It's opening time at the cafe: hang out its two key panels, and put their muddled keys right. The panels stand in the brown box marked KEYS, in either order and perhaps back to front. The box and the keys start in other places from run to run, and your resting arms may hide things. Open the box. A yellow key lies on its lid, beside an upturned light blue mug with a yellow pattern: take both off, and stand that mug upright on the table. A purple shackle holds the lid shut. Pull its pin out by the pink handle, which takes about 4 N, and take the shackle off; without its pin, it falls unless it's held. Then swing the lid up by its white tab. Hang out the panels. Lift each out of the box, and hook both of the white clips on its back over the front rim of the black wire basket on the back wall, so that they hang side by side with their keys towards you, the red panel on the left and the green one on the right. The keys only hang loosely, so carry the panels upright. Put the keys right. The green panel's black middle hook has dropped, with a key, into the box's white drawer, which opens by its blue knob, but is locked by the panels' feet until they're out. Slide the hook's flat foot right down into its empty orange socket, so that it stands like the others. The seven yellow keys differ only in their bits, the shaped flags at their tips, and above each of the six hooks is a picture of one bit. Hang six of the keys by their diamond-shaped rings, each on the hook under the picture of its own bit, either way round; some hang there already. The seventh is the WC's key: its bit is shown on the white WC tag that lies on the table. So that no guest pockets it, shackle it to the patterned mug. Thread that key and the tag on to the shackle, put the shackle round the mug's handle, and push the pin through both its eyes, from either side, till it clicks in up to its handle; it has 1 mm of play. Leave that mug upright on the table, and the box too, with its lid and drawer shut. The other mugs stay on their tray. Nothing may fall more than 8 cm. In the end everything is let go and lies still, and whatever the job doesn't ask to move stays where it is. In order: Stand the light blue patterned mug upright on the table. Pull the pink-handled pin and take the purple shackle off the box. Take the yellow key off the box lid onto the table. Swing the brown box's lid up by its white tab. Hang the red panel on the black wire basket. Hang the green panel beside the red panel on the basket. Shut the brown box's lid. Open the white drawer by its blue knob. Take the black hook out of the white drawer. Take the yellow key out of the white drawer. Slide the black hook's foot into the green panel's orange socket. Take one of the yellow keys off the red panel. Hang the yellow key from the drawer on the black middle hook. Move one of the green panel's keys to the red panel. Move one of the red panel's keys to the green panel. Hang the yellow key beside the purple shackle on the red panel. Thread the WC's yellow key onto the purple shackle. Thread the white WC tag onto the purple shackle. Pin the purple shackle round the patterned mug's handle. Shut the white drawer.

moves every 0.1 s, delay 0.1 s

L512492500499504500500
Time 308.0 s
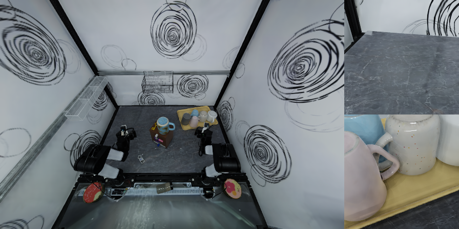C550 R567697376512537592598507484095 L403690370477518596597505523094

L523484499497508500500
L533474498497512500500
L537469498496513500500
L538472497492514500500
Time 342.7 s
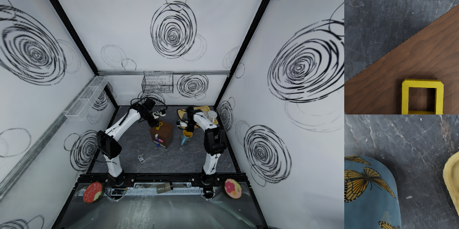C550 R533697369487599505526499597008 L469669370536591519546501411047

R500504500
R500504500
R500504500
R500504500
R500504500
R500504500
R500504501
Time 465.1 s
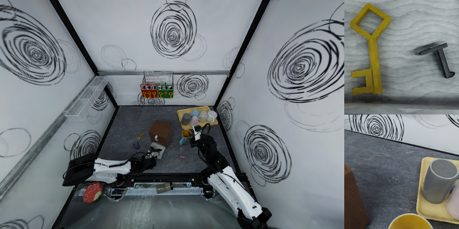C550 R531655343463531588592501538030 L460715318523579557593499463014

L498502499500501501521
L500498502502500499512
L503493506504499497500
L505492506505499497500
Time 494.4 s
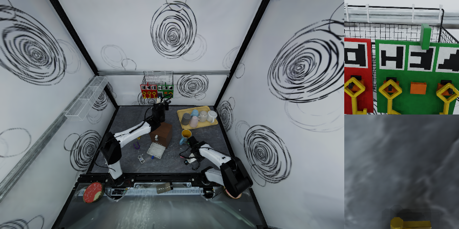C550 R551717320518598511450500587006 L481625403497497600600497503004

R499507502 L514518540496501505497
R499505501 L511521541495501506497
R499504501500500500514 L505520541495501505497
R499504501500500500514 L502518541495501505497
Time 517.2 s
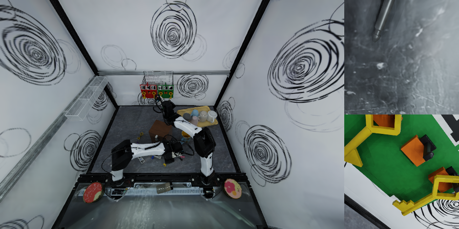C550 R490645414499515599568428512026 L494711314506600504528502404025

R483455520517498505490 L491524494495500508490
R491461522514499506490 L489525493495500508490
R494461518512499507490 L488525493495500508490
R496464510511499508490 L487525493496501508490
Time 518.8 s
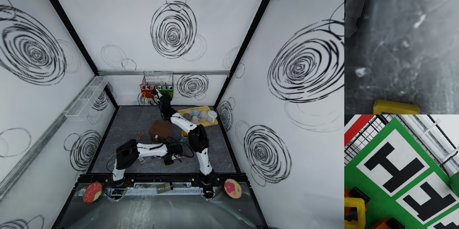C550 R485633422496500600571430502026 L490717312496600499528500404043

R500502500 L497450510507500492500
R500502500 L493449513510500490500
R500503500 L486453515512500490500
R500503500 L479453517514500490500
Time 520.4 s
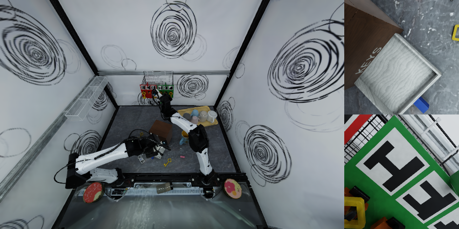C550 R485634422497500600571430503026 L469674323527588538534528410046

L485463543522495490500
L487462546522494490500
L488462548523494490500
L489462550524494490500
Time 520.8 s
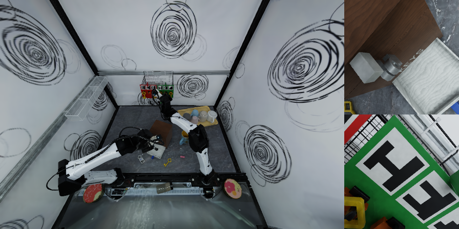C550 R485634422497500600571430503026 L463669332530582549539537416046

L488461551524494490500
L489460553525493490500
L489459554526493490500
L489458553526493490500
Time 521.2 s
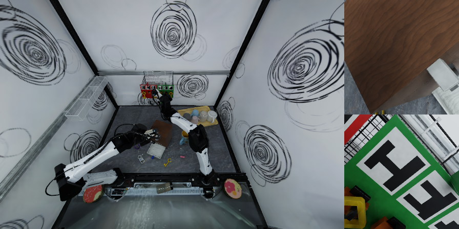C550 R485634422497501600571430503026 L458665345529573562546547424046

L494462540522495491500
L494460541523494492500
L492461544523493492500
L486460551525491492500
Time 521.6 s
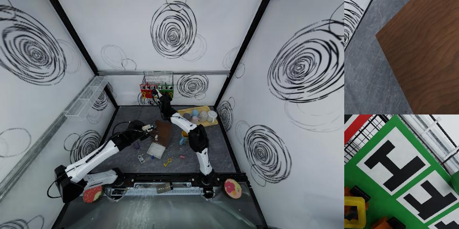C550 R485634422497501600571430503026 L455661355528562573551554434046

L483459553526489493500
L482456553527489493500
L483454551527490493500
L480451550528489493500
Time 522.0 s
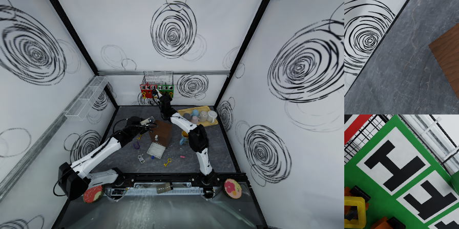C550 R485634422497501600571430503026 L450658368523551583558562446046

L479450549529488494500
L479450545528489494500
L477449543528488494500
L476449538527489495500
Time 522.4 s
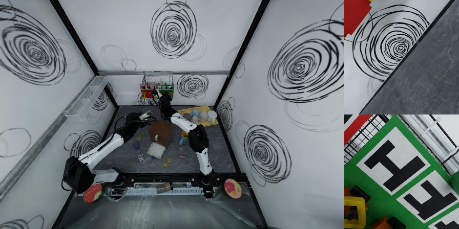C550 R485634422497501600571430503026 L445654381516538591563568461046

L478449534526489495500
L480450528525491495500
L484452520522493495500
L485452517521493495500
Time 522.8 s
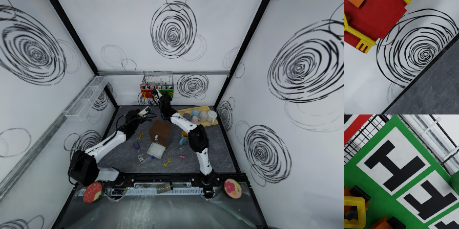C550 R485634422497501600571430503026 L440651390509527596565571474046

L486454515519493495500
L485457514518493495500
L485457513518494495500
L485454512518494495500
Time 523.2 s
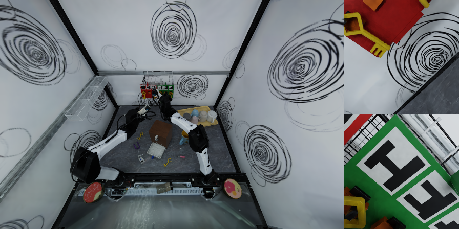C550 R485634422497501600571430503026 L438650394506521598566572481046

L486454512518494495500
L486455512518494496500
L487455511517494496500
L488454508516495495500
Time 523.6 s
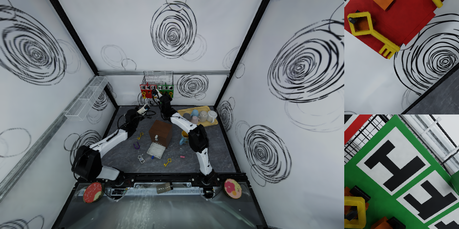C550 R485634422497501600571430503026 L437649396503517598566573485046

L490454506516496495500
L490453505516496495500
L491454505515496495500
L491456505515496495500
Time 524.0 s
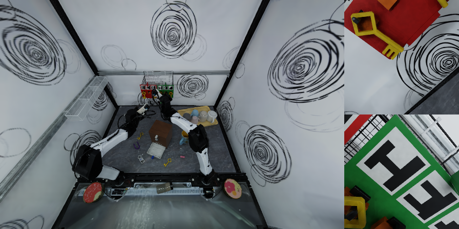C550 R485634422497501600571430503026 L436648397503516599567573486046

L492460504514497496500
L495471501510498497500
L498482500507499498500
L500488499504500499500
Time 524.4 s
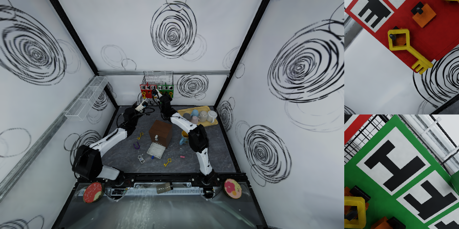C550 R485634422497501600571430503026 L434640398500506600569572496046

L500493499
L501496499
L500498499
hold
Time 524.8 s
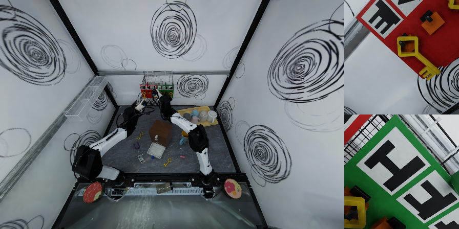C550 R485634422497501600571430503026 L434638398500503600570572498046

hold
hold
hold
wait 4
L500502500
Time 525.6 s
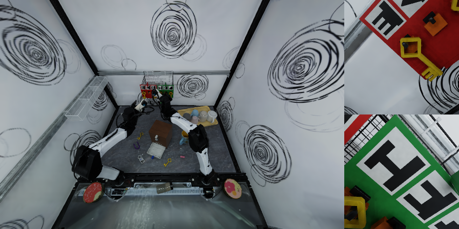C550 R485634422497501600571430503026 L434638398500503600570572498046

L500502500
R501502501 L500502500
R501504502 L500502500
R501505503 L501502500
R501507504
R501506504
R501505503
R502503502
R502501502
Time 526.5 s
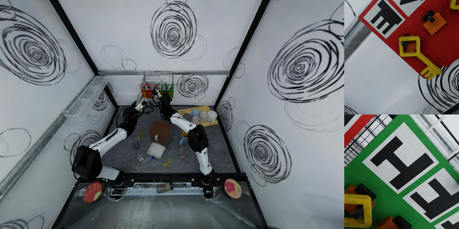C550 R484635423497501600571430503026 L434638398500503600570572498046

R502501502
R502502502
R502502502
R501503501
R500503501
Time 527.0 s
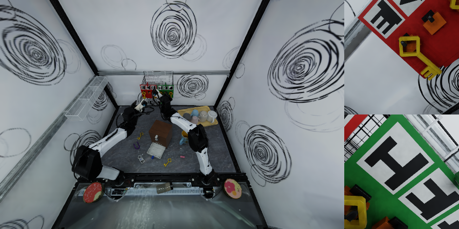C550 R485635423497500600571430502026 L434638398499503600570572498046

R499504500
R499504500
R499504500
hold
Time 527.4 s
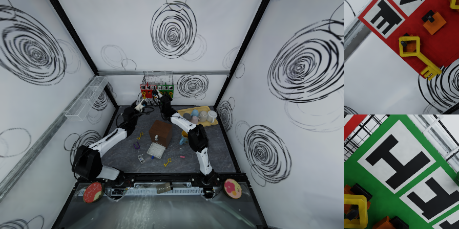C550 R485635423497500600571430503026 L434638398499503600570572498046

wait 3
R500499503
R500498505500501500490
R500497506
R500495507
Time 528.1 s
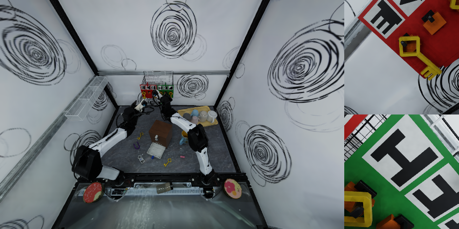C550 R485637424497501600571430503026 L434638398499503600570572498046

R499495507
R499494507501501501490
R499494505
R500494503
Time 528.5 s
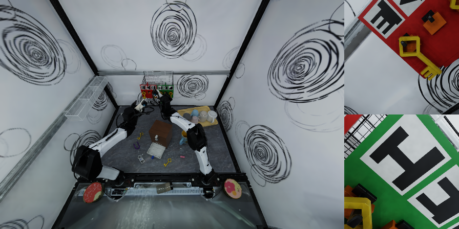C550 R485637426498500600571430502026 L434638398499503600570572498046

R500495501
R500495501
R500495501
R500495501
R500495501
R500495500
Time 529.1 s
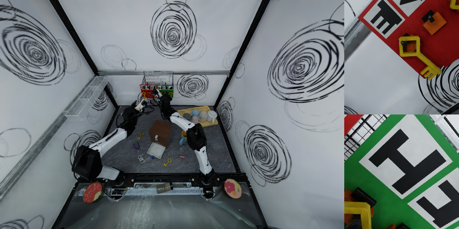C550 R485637427498500600571430502026 L434638398499503600570572498046

R500496500
R501497500
hold
hold
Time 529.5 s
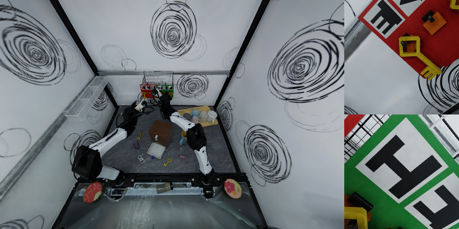C550 R485636427498500600571430502026 L434638398499503600570572498046

hold
R501500500
R501501500
R501501500500500500521
R501501500500500500521
R501501499500500500515
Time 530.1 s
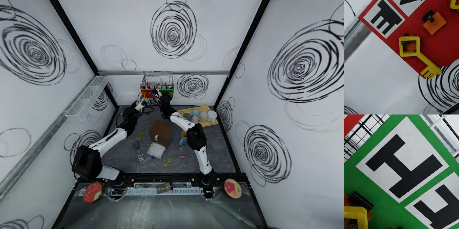C550 R485636427498500600571430502038 L434638398499503600570572498046

hold
hold
hold
R499500489499499499500
R497499478498497499500
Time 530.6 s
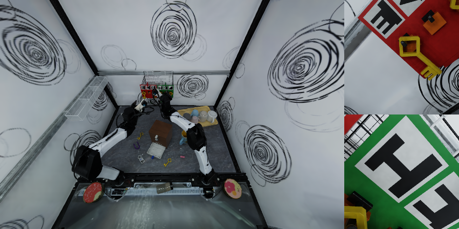C550 R485637427498500600571430502045 L434638398499503600570572498046

R498496467499498499500
R500481459
R500474452503500506500
R501475450502501510500
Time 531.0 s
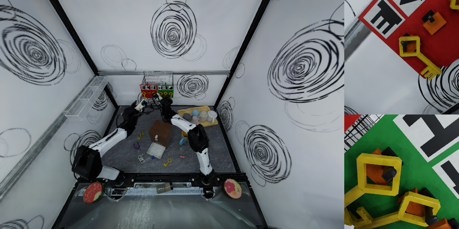C550 R486643420497506600568427507046 L434638398499503600570572498046

R507486452496501515500
R510497455491500518500
R513508456486500520500
R512516455483499520500
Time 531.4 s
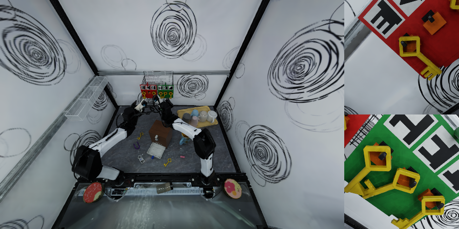C550 R487640405495511599578439511046 L434638398499503600570572498046

R509521453481499520500
R507524451480498520500
R505525450479499520500 L514499503
R505526449479499520500 L529499507500501499500
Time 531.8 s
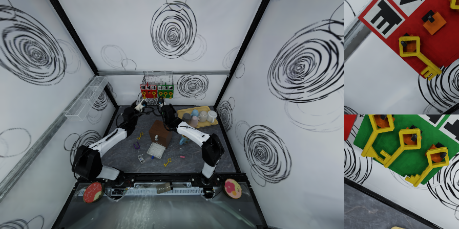C550 R491644394492524597587455518046 L434638398499503600570572498046

R503520462483499514500 L527500507
R502519464484500512500 L530504509
R502519465485500511500 L529504510
R502519462485500511500 L532502512499497499500
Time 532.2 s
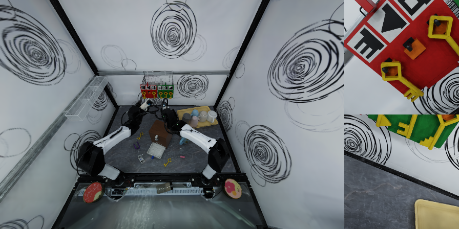C550 R492649383488538592594474523046 L445636401502502600570572497046

R503517458484500511500 L538503511
R503515458484501512500 L537504512498497500500
R503516459484501511500 L534505512498496500500
R503518457483502511500 L534507512497496500500
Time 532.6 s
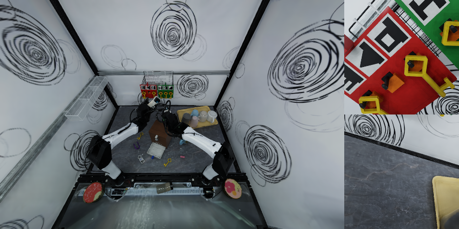C550 R492652375484546587596488524046 L458634405502501600570571498046

R503519456482502510500 L535509511497497500500
R503518457482502509500 L534509511497497500500
R504518453481504509500 L531510513497497500500
R504519448479505510500 L527510516497497501500
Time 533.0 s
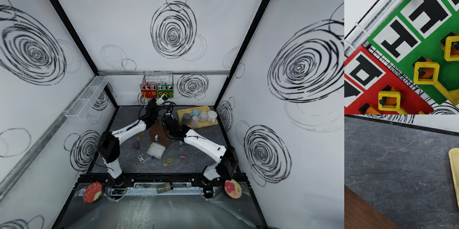C550 R492655363479557579597505522046 L472633409501500600571571499046

R504517456483504507500 L517511514497497501500
R505516455482505507500 L506512518496498501500
R506516453480507508500 L498513523496498502500
R506514459483506506500 L497511521497499501500
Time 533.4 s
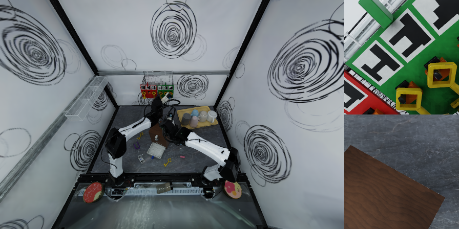C550 R491658353477566572597516517046 L477633413500500600571571500046

R506514456482507506500 L496513515497499501500
R506515454481509506500 L495515508496499502500
R505512461484507504500 L499512505496500501500
R506516461482509503500 L500510504497500501500
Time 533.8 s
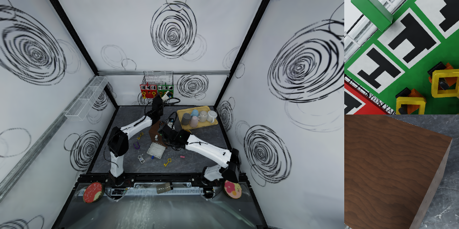C550 R490663341476575562597525507046 L476633417498501600570571501046

R507520461481511503500 L500510504
R505528459478513502500 L499512504
R505535460477515500500 L499512504
R507543463476516497500 L499508503
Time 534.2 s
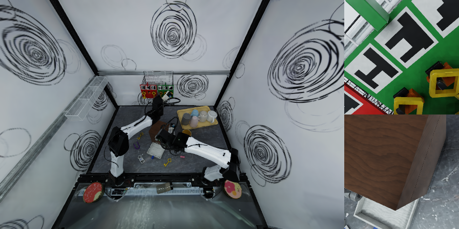C550 R489668332476583551594532492046 L476634417498502600570571500046

R509548464475517495500 L499504501
R510550465475517493500
R512550464475517492500
R511549464476517491500
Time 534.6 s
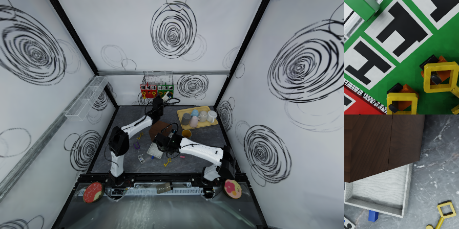C550 R488679324482592536591529470046 L476636418498503600570572499046

R512546464477516491500
R513534471482512491500
R513529473484511491500
R513525474485509491500
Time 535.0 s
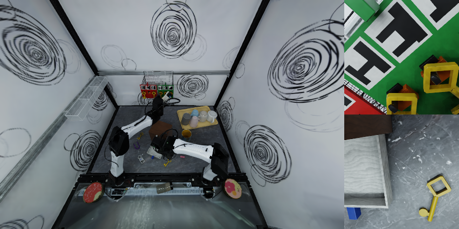C550 R487691318489597520584520450046 L476636418498503600570572499046

R514526474486508491500
R515525476487507490500
R516519479490505491500
R515516481491504491500
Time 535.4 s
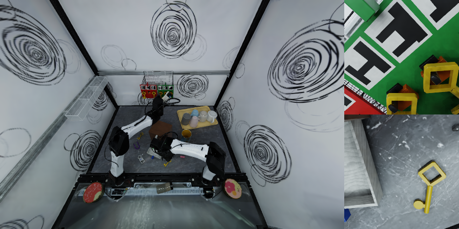C550 R486695315491599512580514442046 L476636418498503600570572499046

R515515481491503491500
R516517481491502491500
R516518481491502490500
R516517481491502490500
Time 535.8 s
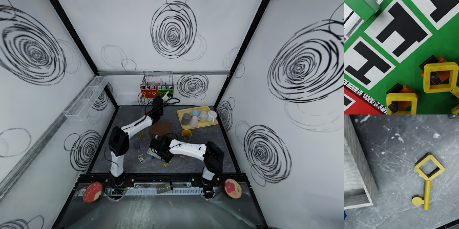C550 R486698313492599507577511437046 L476636418498503600570572499046

R516515482492502490500
R516512484493501491500
R517510485494500491500
R517509486495499491500
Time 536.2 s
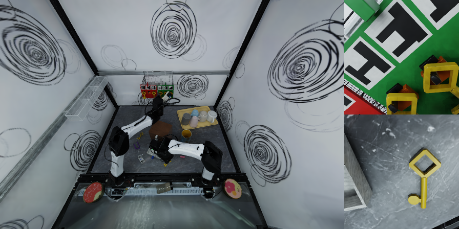C550 R485699312492600504575509435046 L476636418498503600570572499046

R518509487495498491500
R518509487495498491500
R518509487495498491500
R517508488496498491500
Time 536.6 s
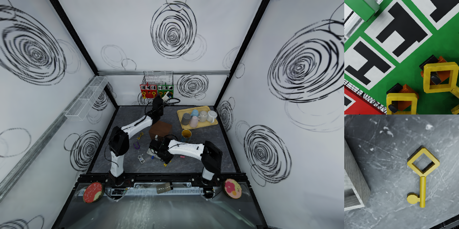C550 R486700311493600503575507435046 L476636418498503600570572499046

R514505491497499493500
R510502495498499496500
R506500498
R503499499
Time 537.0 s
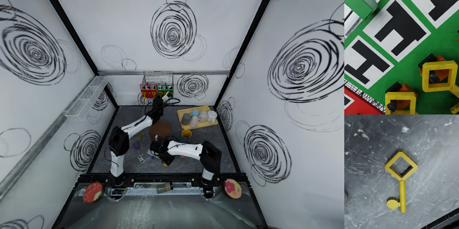C550 R490702308500600500576500435046 L476636418498504600570572499046

hold
R499499501
R499499501
R499499501
R499499501
R499499501
R499499501
R499499501
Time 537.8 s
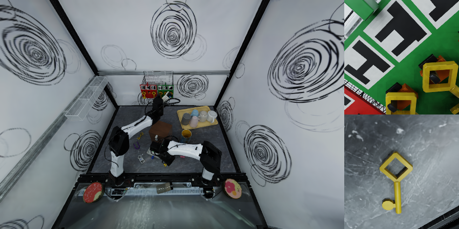C550 R490702308500600500577499436046 L476636418498503600570572499046

R499499501
R498499501
R498499501
R498498501
R499498501
R499499500
L499500505
L499500511
L499500511
L499500514501500501500
L499502516
L500503517501500502500
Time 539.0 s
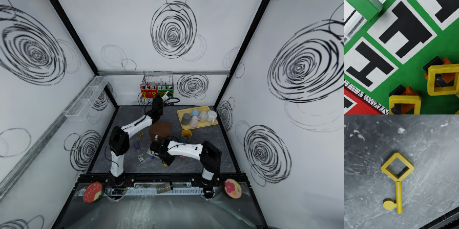C550 R490702308500600500577500436046 L475636419498503600570571499046

L501502514
L501501513
L501499514
L501498515502499500500
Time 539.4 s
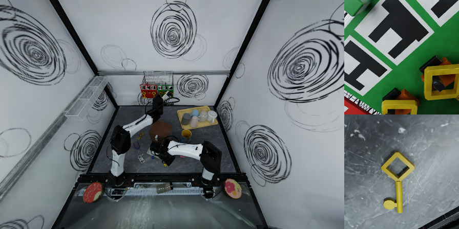C550 R490702308500600500577500436046 L475637422498503600569572499046

L500499515
L500501512
L500501509
L499500508
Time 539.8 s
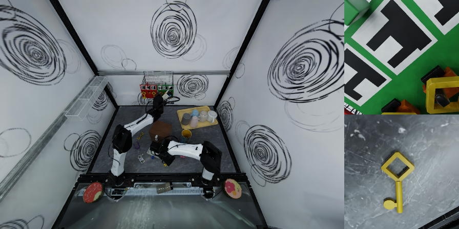C550 R490702308500600500577500436046 L475637424498502600569572500046

L499499507
L499499507
L499500506
L500502504
